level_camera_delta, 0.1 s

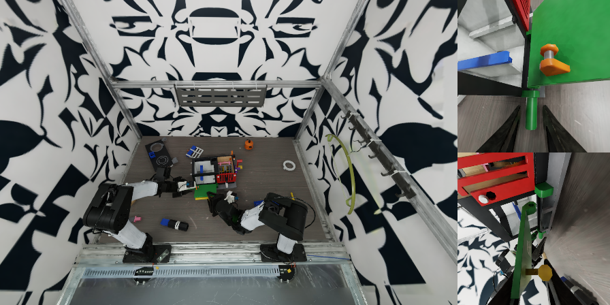R -88 798 368, -60 33 73, -1 90 -43, 30. L -204 850 440, 64 70 32, 10 34 -94, 36. Camera 891, 1 77 63, 100 -1 0

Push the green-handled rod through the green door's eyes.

R500500500500500500470 L500501501502500501501
